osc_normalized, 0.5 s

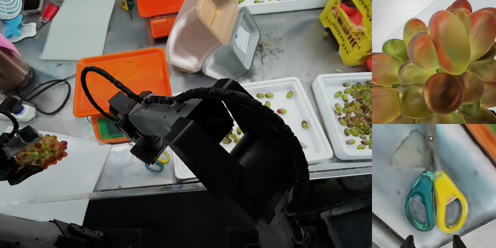R 238 87 58, -6 8 -100, 82 -56 -9, 36. L 236 458 63, 32 -21 -92, -76 -64 -12, 93. Camera 50 -29 654, 43 3 -90, -1 -100 -4

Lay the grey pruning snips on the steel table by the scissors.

[0.033, -0.287, 0.196, -0.025, 0.004, -0.158, 0.26, -0.035, 0.026, 0.102, 0.000, 0.000, 0.000, -1.00]
